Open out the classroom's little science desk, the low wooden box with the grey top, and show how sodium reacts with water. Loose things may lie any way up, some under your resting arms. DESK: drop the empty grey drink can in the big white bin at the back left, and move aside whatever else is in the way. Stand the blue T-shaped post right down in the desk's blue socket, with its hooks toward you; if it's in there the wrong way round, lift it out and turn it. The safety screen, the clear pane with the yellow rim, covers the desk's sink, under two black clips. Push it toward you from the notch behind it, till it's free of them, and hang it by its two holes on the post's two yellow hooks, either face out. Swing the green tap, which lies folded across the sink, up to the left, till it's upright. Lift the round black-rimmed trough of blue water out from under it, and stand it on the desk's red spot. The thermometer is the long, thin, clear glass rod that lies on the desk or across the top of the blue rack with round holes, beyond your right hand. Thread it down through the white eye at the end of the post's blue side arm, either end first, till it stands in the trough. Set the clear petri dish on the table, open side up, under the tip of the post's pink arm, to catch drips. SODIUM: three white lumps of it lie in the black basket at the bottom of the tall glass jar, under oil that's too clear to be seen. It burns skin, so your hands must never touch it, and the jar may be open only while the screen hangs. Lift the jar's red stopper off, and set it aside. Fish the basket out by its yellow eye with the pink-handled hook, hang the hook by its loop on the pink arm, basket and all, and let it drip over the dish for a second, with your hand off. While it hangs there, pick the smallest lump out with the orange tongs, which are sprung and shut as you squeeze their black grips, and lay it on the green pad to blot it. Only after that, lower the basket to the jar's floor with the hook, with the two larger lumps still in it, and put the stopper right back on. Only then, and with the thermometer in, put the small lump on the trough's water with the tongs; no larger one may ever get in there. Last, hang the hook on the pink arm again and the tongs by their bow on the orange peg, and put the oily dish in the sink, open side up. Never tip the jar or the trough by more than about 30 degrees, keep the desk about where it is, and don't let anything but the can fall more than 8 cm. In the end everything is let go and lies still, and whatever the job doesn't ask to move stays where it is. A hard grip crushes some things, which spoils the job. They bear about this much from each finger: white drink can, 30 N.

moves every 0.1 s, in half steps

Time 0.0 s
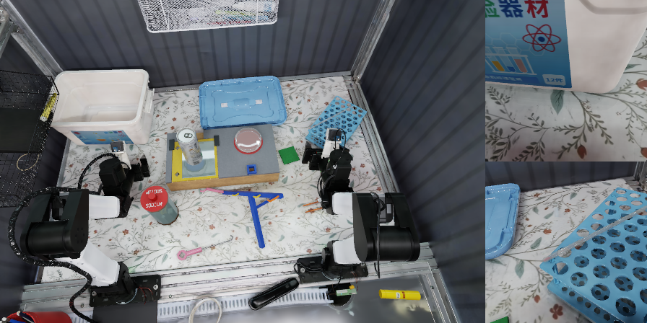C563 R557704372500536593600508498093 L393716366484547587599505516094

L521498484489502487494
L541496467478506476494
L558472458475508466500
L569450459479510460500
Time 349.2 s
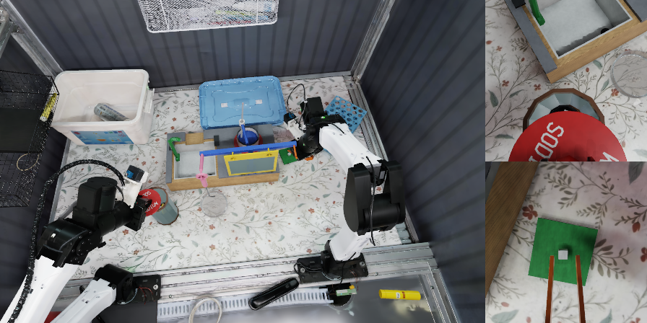C563 R538708366487596525587499550030 L428680315527577558591500459022

L508500529504500498500
L509504535
L509506537
L508516527500502500500
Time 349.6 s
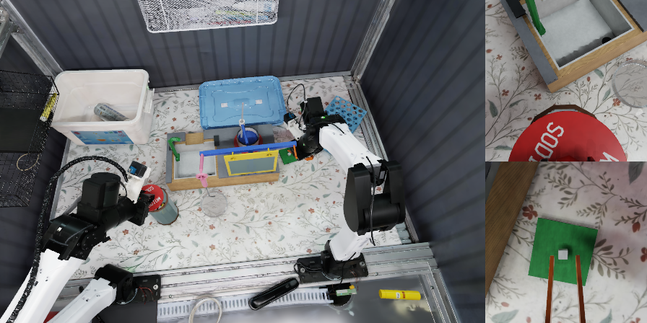C563 R538708366487596525587499550030 L429681319527576560591500459022

L505518516498500500500
L501514510
L500504506
L500500506
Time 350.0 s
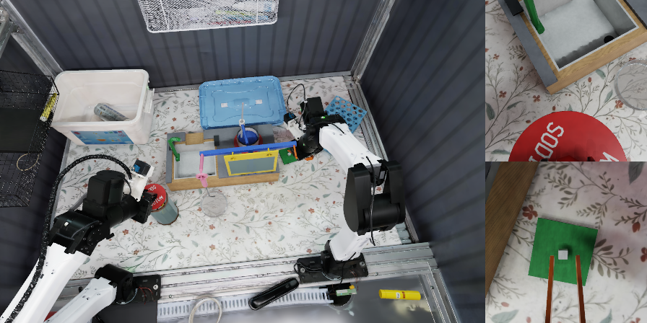C563 R538708366487596525587499550030 L430683320527576559591500459022

hold
hold
hold
L500506504
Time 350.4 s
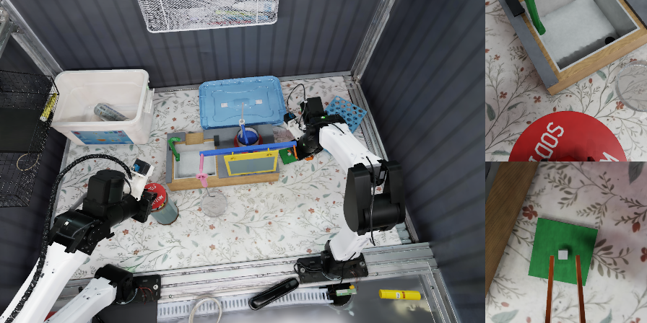C563 R538708366487596525587499550030 L430684320526576559591500459022

L502510504502502500500
L502514502
L502516502
L500512500
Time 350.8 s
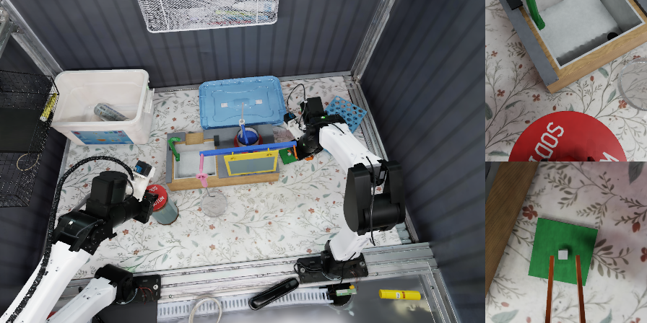C563 R538708366487596525587499550030 L429687321526577558591500459022

L500508500
L500510498502502500500
L502506498
hold
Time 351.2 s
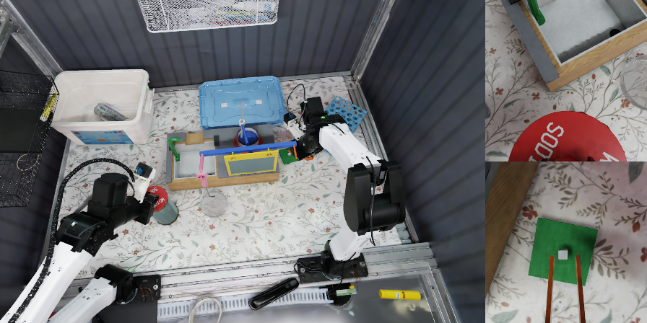C563 R538708366487596525587499550030 L429689321526577558592500460022

hold
hold
hold
hold
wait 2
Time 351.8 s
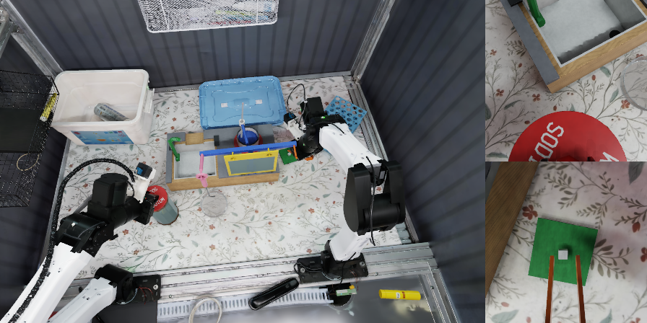C563 R538708366487596525587499550030 L429689321526577559591500460022

hold
hold
hold
L500500500500500500529
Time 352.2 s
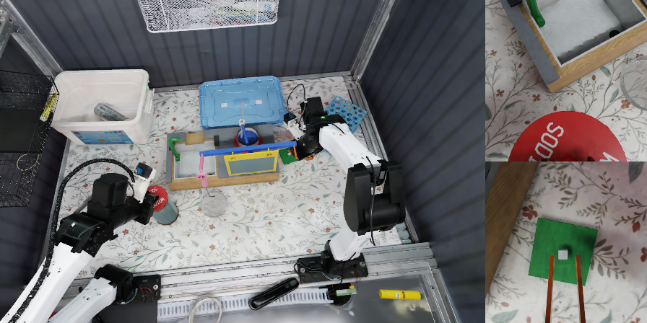C563 R538708366487596525587499550030 L429688321526576559591500459027

L500500500500500500529
L500500498500500500517
hold
L500504498
L498504498
L498504498
L498504498
L500504498
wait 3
R500510500502500500500 L491488481492500501500
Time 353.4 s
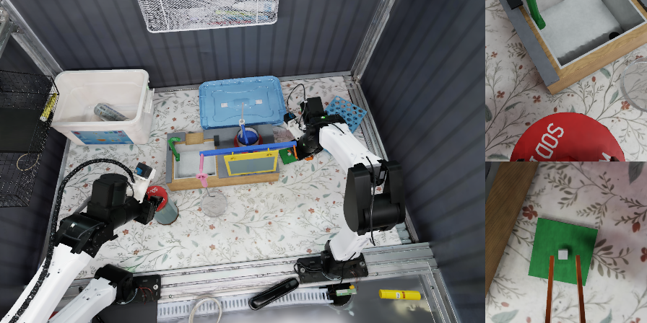C563 R538708366487596525587499550030 L429688321526576559591500459050

R502518500504498502500 L487476465488500503500
R502520500 L489474465490500503500
R500520496 L492456475498502500500
R498514500 L495456486502500498500
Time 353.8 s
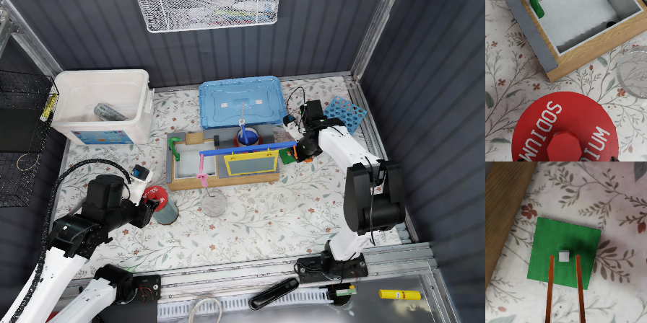C563 R538711366486596526586499550030 L428685317526579556591500459050

R498514498 L497452492
R500514496 L496454496506500498500
R500512496 L496460496
R500510496 L496470496
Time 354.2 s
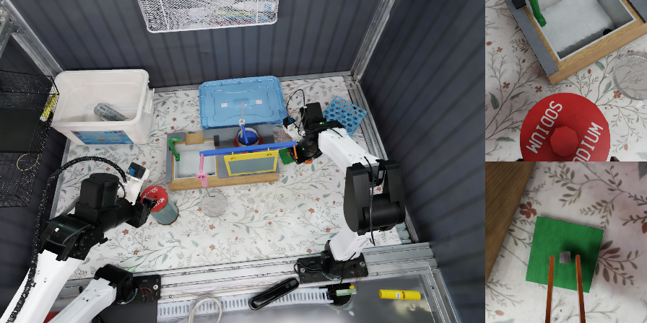C563 R538713366486595526586498551030 L428681316526577558591500459050

R498512500500500500500 L498476496
R496514502 L498480498
R496516500 L498484498
R498520500496500500500 L498482500
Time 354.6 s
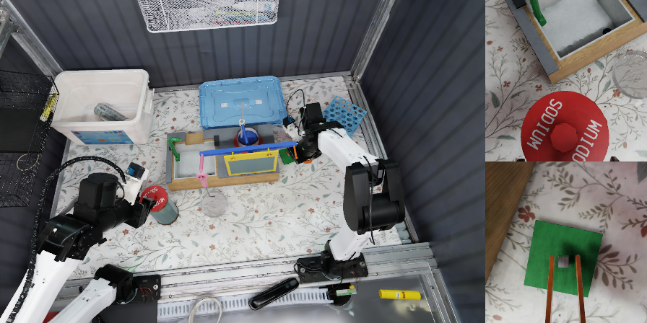C563 R538713366486595527586498551030 L428680316526578557591500459050

R498524498 L498482500
R498522498 L500484502
R498514498 L498492500
R498510498
